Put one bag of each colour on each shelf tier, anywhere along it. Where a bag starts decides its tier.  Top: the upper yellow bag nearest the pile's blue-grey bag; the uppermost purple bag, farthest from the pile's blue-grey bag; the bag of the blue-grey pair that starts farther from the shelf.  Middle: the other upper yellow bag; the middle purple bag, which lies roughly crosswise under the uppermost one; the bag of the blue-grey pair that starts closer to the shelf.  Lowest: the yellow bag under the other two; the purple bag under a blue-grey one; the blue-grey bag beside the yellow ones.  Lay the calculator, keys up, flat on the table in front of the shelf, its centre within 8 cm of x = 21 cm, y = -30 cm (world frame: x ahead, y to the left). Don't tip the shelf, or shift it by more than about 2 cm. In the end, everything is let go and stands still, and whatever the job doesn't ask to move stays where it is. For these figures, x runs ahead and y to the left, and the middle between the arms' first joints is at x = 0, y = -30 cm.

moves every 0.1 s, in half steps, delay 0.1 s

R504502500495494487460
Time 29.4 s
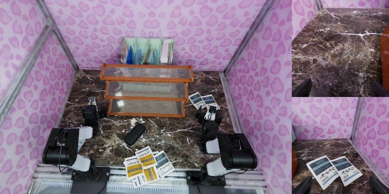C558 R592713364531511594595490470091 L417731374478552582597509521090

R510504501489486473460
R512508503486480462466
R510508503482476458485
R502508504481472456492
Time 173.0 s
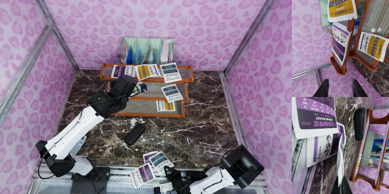C558 R524727283455553572475415546003 L469655366488551585507586450036

R529436489503504490500
R528466501505506488498
R525492509505506488498
R516498502503502492498
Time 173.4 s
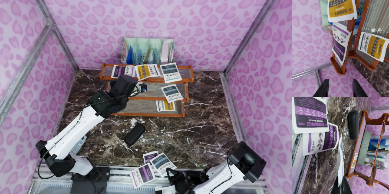C558 R526719282456553573474415546003 L469655366488551585507586450036

R508498497
R505500494
R503500494
R500500496
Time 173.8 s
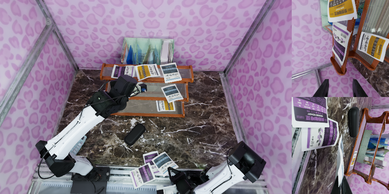C558 R528719282458553574472415545003 L469655366488551585507586450036

hold
hold
hold
hold
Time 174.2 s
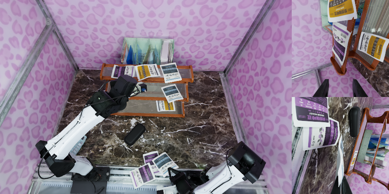C558 R528719282458553574472415545003 L469655366488551585507586450036

R490486523498504500498
R481472550498506500498
R470460569496508500498
R471468549
R465470547502496496498
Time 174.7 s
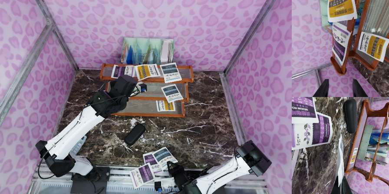C558 R526715292464555575477417550003 L469655366488551585507586450036

R460470550502496496498
R457460568500502500498
R459464548
R453468547500494502498
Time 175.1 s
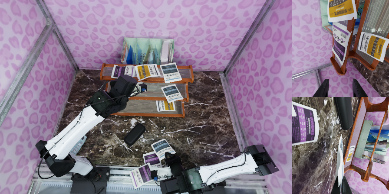C558 R524711300469556577475417550003 L469655366488551585507586450036

R452472555500494502498
R450468573498500504499
R452470553499496508498
R446476555499494508499
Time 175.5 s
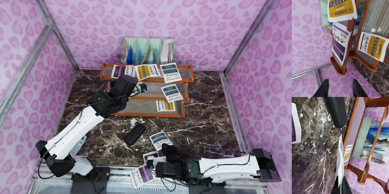C558 R520708312474558577475419553003 L469655366488551585507586450036

R445484563499496506498
R443482580499502508498
R447480561501498510499
R447482561503496512499
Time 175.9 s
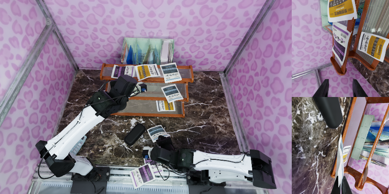C558 R517709320477560577475420555003 L469655366488551585507586450036

R448486569503498512498
R448490587503502512498
R453486567503500512499
R453486567504496515499
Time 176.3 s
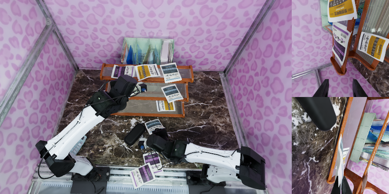C558 R512710332481562576476422557003 L469655366488551585507586450036

R454488574506494515499
R457492582507496513499
R458496588507494513499
R454496590507492513499
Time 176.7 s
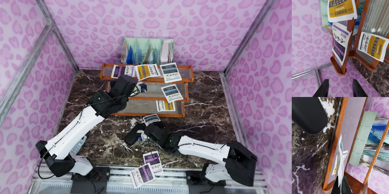C558 R510713341481563576476422558003 L469655366488551585507586450036

R459494584508492515499
R459496586509492513499
R461496586511492513499
R460496588511494513499
